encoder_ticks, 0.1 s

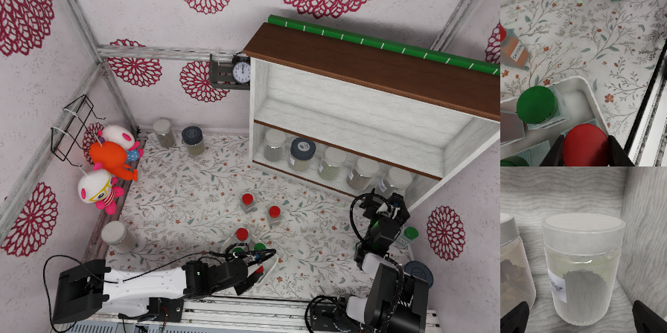R joints -21 80 19 57 6 0, 352 -459 185, 89 -45 -5, -45 -89 1, 93. L joints -74 75 35 -4 -10 -11, 118 -25 103, 36 -64 -67, -87 -49 0, 40. Camera -91 -3 982, 57 2 -82, 5 -100 1
1810,2956,2262,2693,2120,2053,93,1201,2897,2449,2005,1930,1925,40

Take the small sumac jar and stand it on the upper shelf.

1833,2816,2192,2594,2115,2057,93,1200,2860,2484,1944,1928,1927,28
